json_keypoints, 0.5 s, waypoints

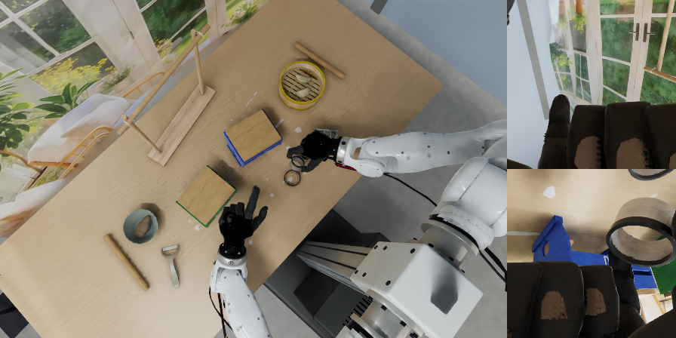R 321 -150 94, -2 71 -70, -99 9 12, 42, tips -13 -128 180, -6 -190 185, 3 -140 115, 13 -136 104, 23 -130 90. L 341 44 212, -1 -93 -38, 71 -27 65, 54, tips -42 120 185, -40 195 187, -9 137 114, 2 136 103, 13 133 91. Camera 287 129 1130, 12 -16 -98, -75 -66 1
{"right": {"points": [324.0, -235.2, 178.6, 351.7, -152.9, 90.3, 290.6, -147.4, 97.8], "thumb": [-13.1, -127.8, 179.5], "index": [-6.5, -190.4, 185.1], "middle": [3.4, -139.5, 114.5], "ring": [12.7, -136.3, 103.7], "little": [22.6, -130.2, 90.4]}, "left": {"points": [341.6, 154.8, 257.1, 367.1, 33.7, 235.8, 314.3, 53.6, 187.9], "thumb": [-41.7, 120.2, 184.8], "index": [-39.9, 195.2, 186.8], "middle": [-8.7, 136.8, 113.8], "ring": [2.0, 135.7, 103.1], "little": [12.9, 132.6, 90.6]}}

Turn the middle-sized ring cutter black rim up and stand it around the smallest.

{"right": {"points": [317.0, -235.1, 177.4, 336.3, -191.9, 65.4, 296.5, -188.7, 66.9], "thumb": [-13.4, -127.7, 179.6], "index": [-6.6, -190.5, 185.1]}, "left": {"points": [341.8, 154.9, 256.8, 368.0, 33.4, 236.5, 313.5, 54.0, 187.0], "index": [-39.1, 194.4, 186.8]}}
